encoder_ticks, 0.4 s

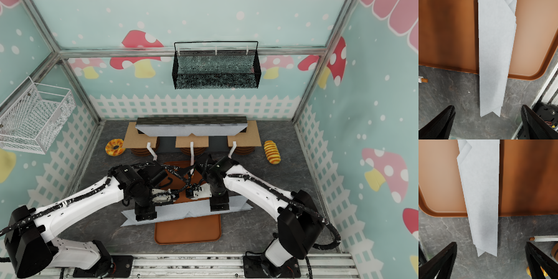R joints 43 90 71 -64 4 -53, 223 -108 116, 12 1 -99, 99 11 12, 87. L joints -44 80 63 -67 -5 39, 186 144 120, 12 0 -99, -98 -15 -12, 86. Camera -119 -75 894, 63 0 -78, 0 -100 0
2540,3066,2851,1317,2096,1445,87,1542,2956,2759,1281,1994,2488,86

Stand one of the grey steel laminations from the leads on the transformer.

2542,3069,2853,1298,2091,1436,87,1542,2963,2759,1265,1994,2494,87
